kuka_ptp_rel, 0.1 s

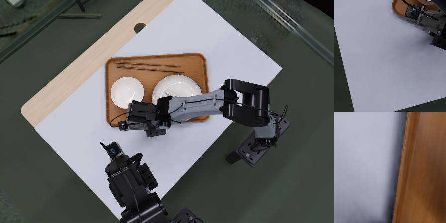R joints 39 112 69 -32 4 -18, 320 14 19, 24 11 -96, 81 -56 14, 8. L joints -15 61 81 -81 0 0, 212 174 292, 46 -13 -88, -26 -97 1, 28. Camera 92 154 1175, 18 -18 -97, -72 -70 0

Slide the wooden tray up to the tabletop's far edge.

R: PTP_REL {A1 -2.25, A2 -0.73, A3 -0.96, A4 -0.04, A5 -1.53, A6 -5.74}
R: GRIP(0.0)
L: GRIP(28.4)
